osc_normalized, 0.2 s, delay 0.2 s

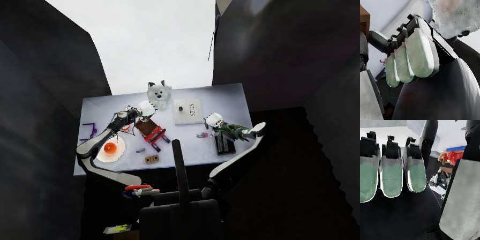R 386 -232 54, -22 53 -82, -92 -38 -1, 40, tips 29 100 70, 35 37 77, 15 70 -3, 30 67 -19, 44 66 -31. L 487 159 116, 6 -4 -100, 65 -75 7, 2, tips 9 -87 82, 7 -58 85, 16 -80 19, 36 -79 13, 54 -79 7. Camera -182 -5 1281, 48 -3 -88, -9 -100 -1

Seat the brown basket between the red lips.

[-0.005, 0.005, -0.003, 0.005, 0.004, 0.003, 0.20, 0.000, 0.000, 0.000, 0.000, 0.000, 0.000, 0.000, 0.000, 0.000, 0.000, 0.000, 0.000, 0.000, 0.000, 0.000, 0.004, 0.007, 0.012, 0.000, 0.000, 0.000, 1.00, 0.000, 0.000, 0.000, 0.000, 0.000, 0.000, 0.000, 0.000, 0.000, 0.000, 0.000, 0.000, 0.000, 0.000, 0.000]
